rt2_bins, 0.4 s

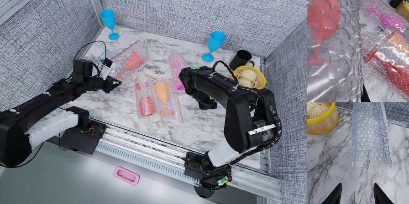R 274 -261 103, 23 -67 -70, -94 -34 1, 50. L 240 209 102, 61 -54 -58, -42 -84 34, 1. Camera -91 -80 710, 41 13 -90, 30 -95 0

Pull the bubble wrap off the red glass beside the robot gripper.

0 128 128 128 128 128 128 116 122 117 161 128 128 129 255
